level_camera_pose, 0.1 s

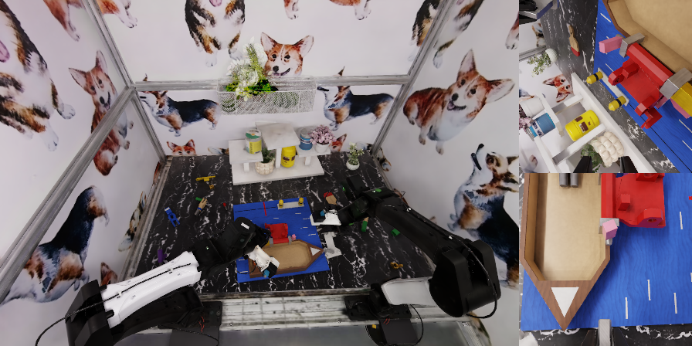R 211 723 375, -57 82 2, -12 -11 99, 8. L 10 691 338, 59 59 55, -59 78 -21, 21. Camera 863, -1 75 66, 100 2 0
R553681344443582502488489599008 L502673334559559555441578479021

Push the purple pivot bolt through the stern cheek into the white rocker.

R543671347422562503494488599000 L502673334559559555441578479020
